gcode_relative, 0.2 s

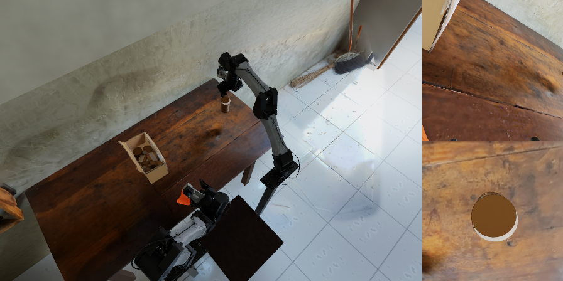R 477 -381 166, 16 -3 -99, -15 -99 1, 80. L 183 79 124, 91 -27 -32, -6 -84 54, 50. Camera -175 300 1147, 41 -35 -84, -65 -76 0

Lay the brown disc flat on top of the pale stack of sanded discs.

T1 G91 G1 X-0.3 Y0.3 Z0.4
T2 G91 G1 X0.0 Y0.0 Z0.0 A0.0 B0.0 C0.0 S50.2
